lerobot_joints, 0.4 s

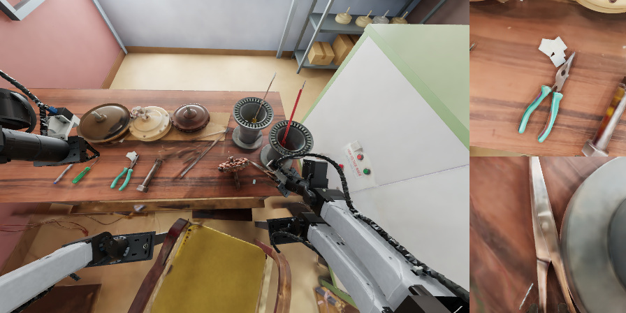R joints -7 54 9 -15 -23 -46, 203 -268 15, 51 33 -79, 68 -73 13, 14. L joints 9 74 67 -64 1 4, 273 349 182, 32 3 -95, 9 -100 0, 29. Camera 53 -57 588, 41 -8 -91, -9 -99 5
{"right_j1.pos": -7.0, "right_j2.pos": 54.1, "right_j3.pos": 9.1, "right_j4.pos": -14.8, "right_j5.pos": -23.3, "right_j6.pos": -46.3, "right_grip.pos": 15, "left_j1.pos": 9.3, "left_j2.pos": 74.1, "left_j3.pos": 66.8, "left_j4.pos": -64.0, "left_j5.pos": 1.3, "left_j6.pos": 3.7, "left_grip.pos": 31}

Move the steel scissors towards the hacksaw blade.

{"right_j1.pos": -7.0, "right_j2.pos": 53.5, "right_j3.pos": 9.0, "right_j4.pos": -16.2, "right_j5.pos": -23.2, "right_j6.pos": -46.3, "right_grip.pos": 0, "left_j1.pos": 9.3, "left_j2.pos": 74.1, "left_j3.pos": 66.8, "left_j4.pos": -64.0, "left_j5.pos": 1.3, "left_j6.pos": 3.7, "left_grip.pos": 32}
